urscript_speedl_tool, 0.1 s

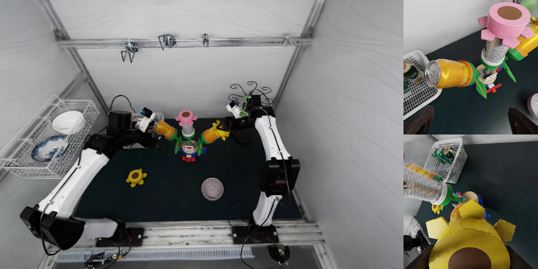R 110 603 555, -71 64 30, 70 59 40, 74. L -212 558 486, 47 58 67, 82 -1 -57, 88. Camera 882, 0 76 65, 100 0 0

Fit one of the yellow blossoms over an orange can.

speedl(in_tool([-0.006, -0.004, 0.030, 0.00, 0.00, 0.00]), a=5) # right
rq_move(157) # right
speedl(in_tool([0.000, 0.000, 0.000, 0.00, 0.00, 0.00]), a=5) # left
rq_move(1) # left
